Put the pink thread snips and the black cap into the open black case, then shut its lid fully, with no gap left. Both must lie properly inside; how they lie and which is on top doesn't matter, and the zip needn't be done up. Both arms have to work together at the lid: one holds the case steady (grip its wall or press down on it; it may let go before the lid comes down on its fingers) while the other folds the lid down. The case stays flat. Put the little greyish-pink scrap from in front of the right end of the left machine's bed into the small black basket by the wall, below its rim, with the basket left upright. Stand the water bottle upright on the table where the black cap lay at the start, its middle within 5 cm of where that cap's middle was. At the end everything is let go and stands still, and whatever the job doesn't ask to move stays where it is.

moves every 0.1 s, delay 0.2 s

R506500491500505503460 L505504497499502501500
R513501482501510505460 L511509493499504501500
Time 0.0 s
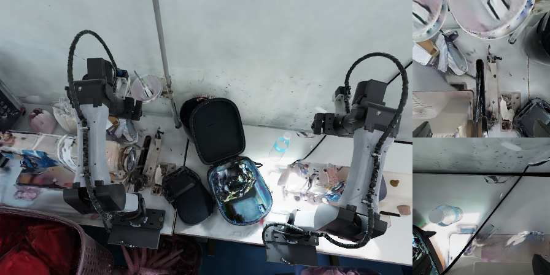C559 R600661356507588548599499487093 L435663369505590544599501488093

R524503463502519510468 L520517486498509502500
R528504448503526514488 L527520481499512503500
R530505437505533517494 L534523477499515504500
R527507434505536519500 L537526476499517504500
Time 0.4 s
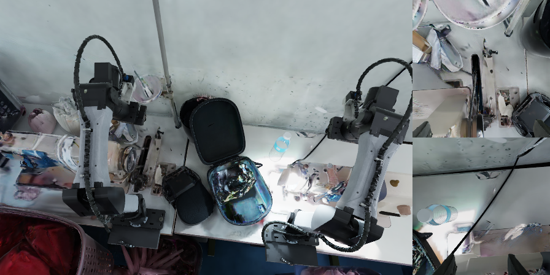C559 R608662350510587548596503473046 L439668366507592539598501482093

R523513433505539520500 L537530474498519504500
R520516436505540520500 L535532474497519503500
R516521439504541520500 L533533473497519503500
R513523442503542520500 L533534473497519502500
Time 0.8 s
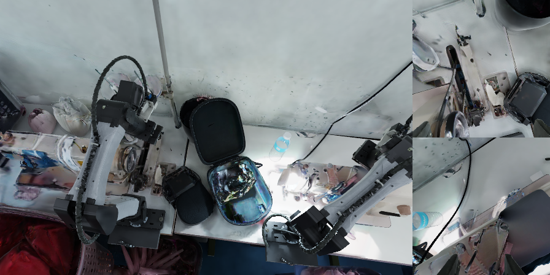C559 R622663327521586546573518434043 L452678356512594533592503460093

R510527447501541522500 L532534472497520502500
R509531450499541523500 L532534472497520501500
R510537454497541527500 L531535472497520501500
R510542455496542529500 L531537471497520500500
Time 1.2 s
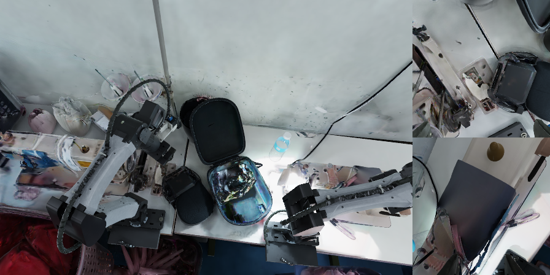C559 R630671304526590534523528407043 L464692344516596521576502435093

R510548460495543531500 L526536476498516499500
R509552464495544531500 L521534481499513499500
R509557472495544531500 L514527490500507498500
R509563476495545531500 L510521496501503497500
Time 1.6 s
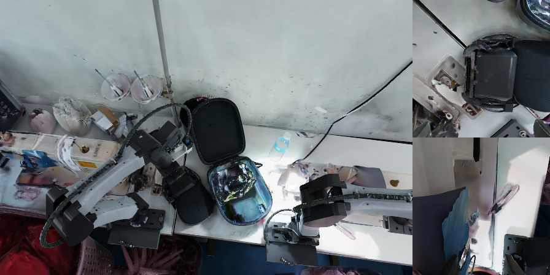C559 R635685291509597523474524407043 L471705334516598512560500420093

R504567485495541528500 L507510501502500497500
R499568491495536524500 L505503502502500497500
R495554497495526516500 L505499501501500497500
R495541500496518509500 L502499500
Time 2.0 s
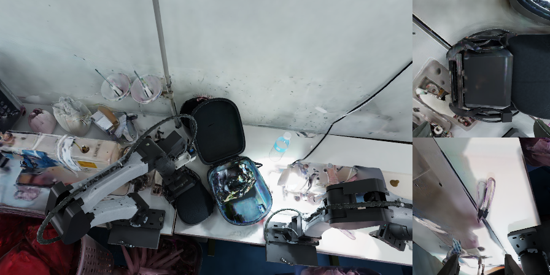C559 R638707286487597520435507424043 L473711333517598512558500418093

R497522500497510504500 L501499499
R497510500498506503500 L501499498
R496504500499503503500 L501500497
R493502500499502504500 L501500498
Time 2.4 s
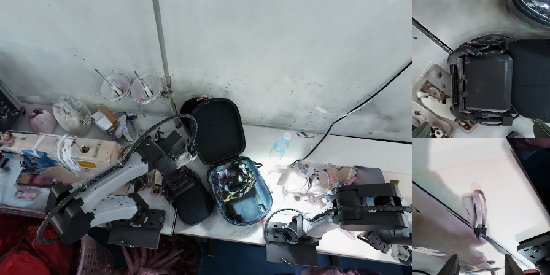C559 R639717286485597520425502434043 L473711333518598513558500418093

R491502501500501505500
R490502501500501506500
R490502501500500505500
R490501501500500505500
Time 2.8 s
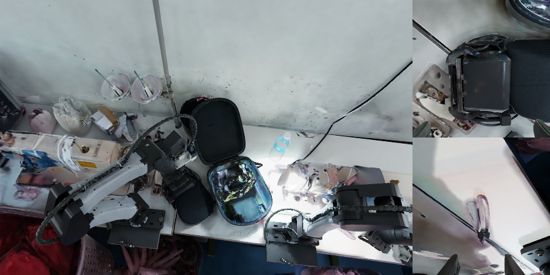C559 R640717286486597520424502435043 L474710333519597512557499418093

R492500501500500504500
R495499501
R497499500
hold
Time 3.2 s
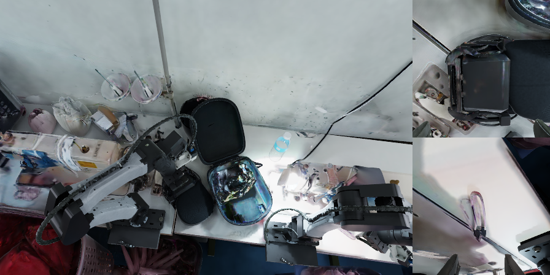C559 R637718286482596520424499436043 L474710333519597512557499418093

hold
hold
hold
hold
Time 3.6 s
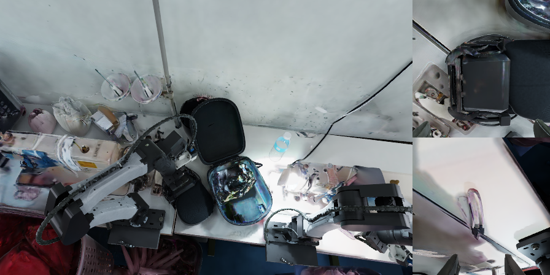C559 R637717286481596520424498436043 L474710333519597512558499418093

R500510503 L500510499499500502500
R498519505 L500520498498500503500
R495534510 L501534498498500504500
R497543513 L503541500499500503500
R502540513500501496500 L505534505
R508532511500501494500 L507524509
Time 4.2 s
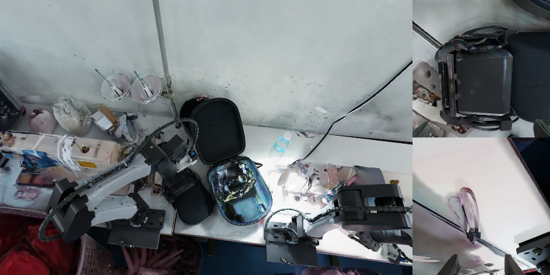C559 R632726289476595520425495435043 L473720330515599507557497418093

R513521507500502492500 L509515512504500498500
R513515504500502493500 L508512510504500499500
R510512503501502495500 L506513508503500500500
R508512503501501496500 L504513507503500500500
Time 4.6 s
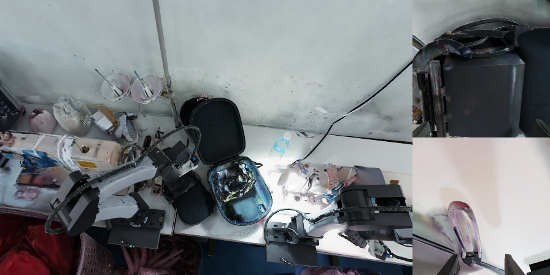C559 R632734291478596518425495435043 L474727332515599507558497418093

R506509503501501497500 L504513506
R505505503501501497500 L504514506
R506502502501501497500 L504514505
R506502502501501497500 L504515505
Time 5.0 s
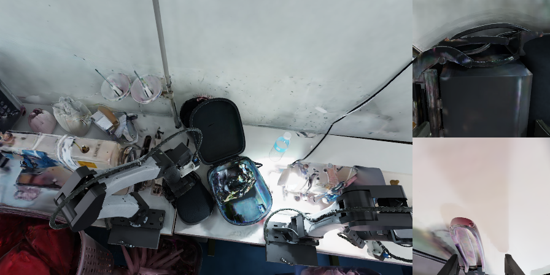C559 R632736291479596518424496435043 L475731332514599508558498418093

R505502502501501497500 L504513504
R506502502501501497500 L503512502
R505502502501500497500 L504509501
R505502502501500497500 L502508499
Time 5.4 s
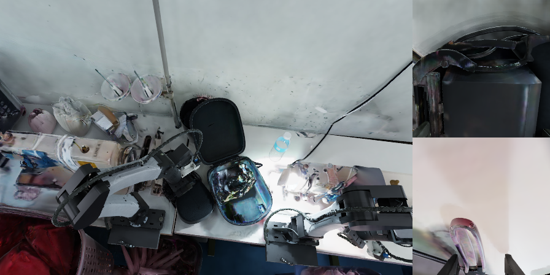C559 R632736291479596518424496435043 L476733334514598510558500419093

R505502502501500497500 L502506497
R505502502 L501504497
R504502502 L501503497
R504502502 L500502497
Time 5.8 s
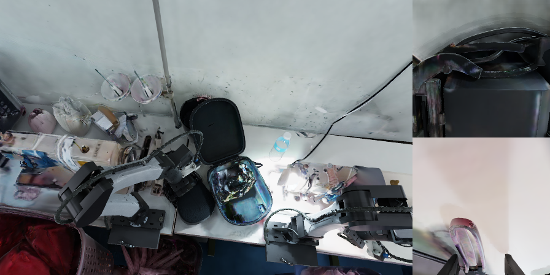C559 R632736291479596518424496435043 L476734334514598511558500419093

R504502502 L500502497
R504502502 L500501497
R504502502 L499501498
R504502502 L499500498
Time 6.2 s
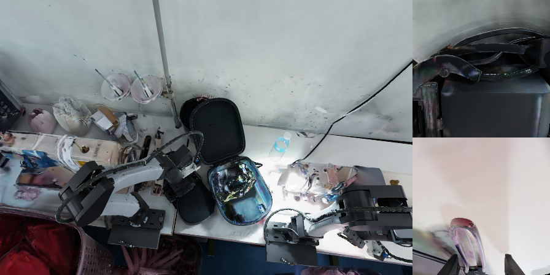C559 R632736291479596518424496435043 L476735334515598511558500419093

R504502502 L499500498
R504502502 L499500498
R504502502 L499500499
R504502502
R504502502
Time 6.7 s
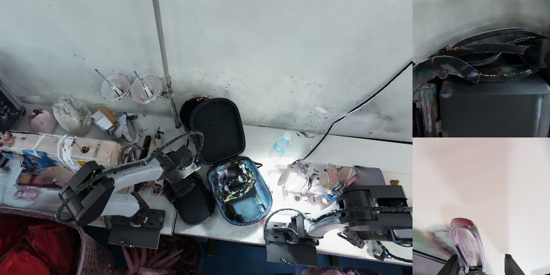C559 R632736291479596518424496435043 L476735334515598510558499418093

R504502502
R504502502
R504502502501500498460 L499500500500500500460
R504502502501500498460 L499500500500500500460
R500501499499500500479 L499499501501500500460
R500501499499500500484 L499499501501500500460
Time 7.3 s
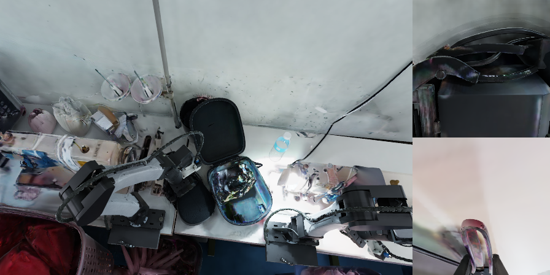C559 R634736292482596520423499436017 L477735334515598509558499418087

R500501499499500500484 L499499501501500500460
R500501499500500500484
R501491498
R502481496
R505461492500497498490
R508442488500494496490
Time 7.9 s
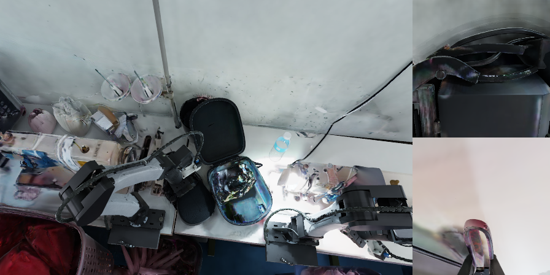C559 R634736292482596520423499436016 L477735334516598509558499418087

R504423484501487490490
R495415481501481488490
R484412485500473484490
R478412491499467482490
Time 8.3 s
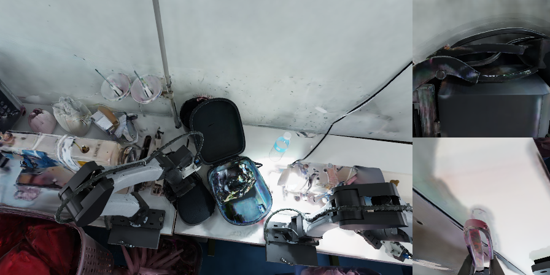C559 R640721289492598520427508432016 L477735334516598510558499418087

R476415505498465479490
R476417517498465478490
R475423533500467478490
R475428545502469479490
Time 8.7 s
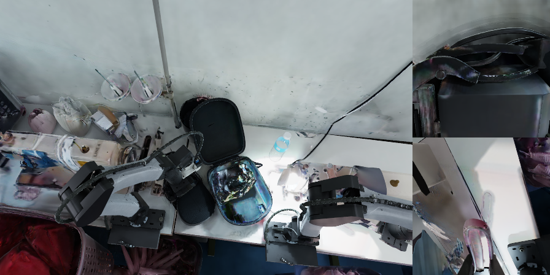C559 R638690286516597517455522413016 L477735334516598510558499418087

R470437554505471482490
R467442557507474485490
R460451559510476489490
R456457559511477492490
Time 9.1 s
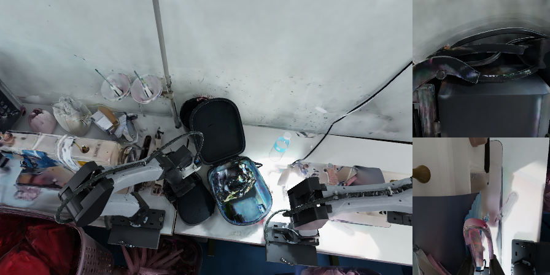C559 R633671300529593524488529405016 L476735334516598510557499418087

R447466556512479498490
R443471553512480501490
R438479546509483506490
R436485540506485509490
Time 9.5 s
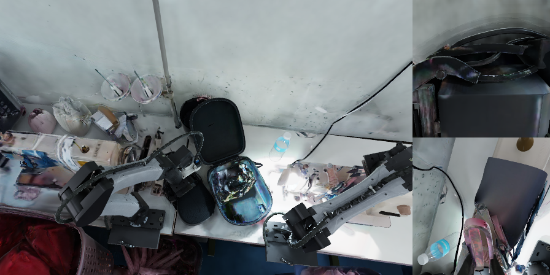C559 R619660322525587543522538410016 L476735334516598510557499418087

R434493532501488512490
R434500527496490513490
R434510520490493513490
R436517517486496511490
